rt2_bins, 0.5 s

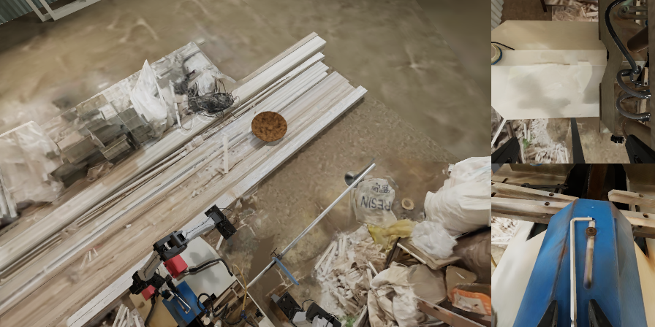R 415 -169 76, -17 80 -57, 98 19 -2, 28. L 268 350 366, 46 -2 -89, 1 -100 3, 95. Camera 77 8 1524, -27 -32 -91, -76 65 0

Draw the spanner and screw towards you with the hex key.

0 129 128 140 127 126 130 255 128 128 128 128 128 128 0
